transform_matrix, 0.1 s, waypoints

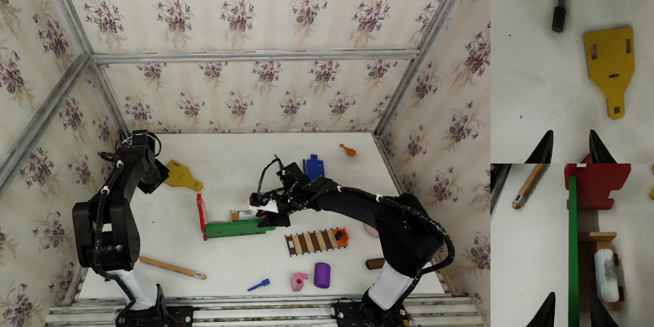R 264 0 97, -5 70 -71, 100 6 0, 33. L 392 349 127, 32 8 -94, 73 -66 19, 36. Camera -149 59 875, 64 -2 -77, -2 -100 0
right matrix: -0.041 0.998 -0.046 0.264 0.713 0.061 0.699 0.000 0.700 -0.004 -0.714 0.097; gripper: 0.033
left matrix: 0.607 0.725 0.324 0.392 0.746 -0.661 0.080 0.349 0.272 0.193 -0.943 0.127; gripper: 0.036

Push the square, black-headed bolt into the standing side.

right matrix: -0.039 0.998 -0.047 0.264 0.716 0.061 0.696 0.000 0.697 -0.006 -0.717 0.098
left matrix: 0.601 0.690 0.404 0.430 0.662 -0.713 0.233 0.394 0.448 0.128 -0.885 0.108
